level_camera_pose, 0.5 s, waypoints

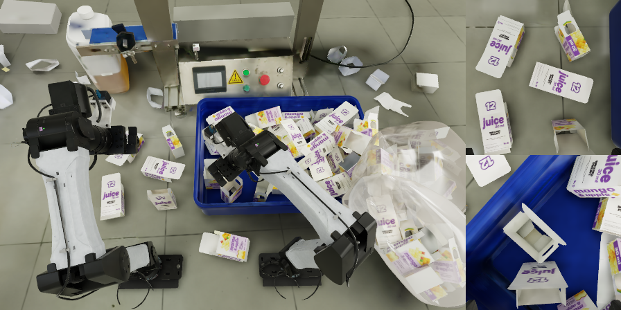R -3 663 343, -28 91 32, 72 -2 70, 95. L -289 566 354, 0 88 47, 100 -3 4, 95. Camera 875, 2 87 49, 100 -2 0
R499666336472591532572498570095 L428642339500588547600497504095

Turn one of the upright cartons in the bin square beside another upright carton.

R499683335471592527568501573095
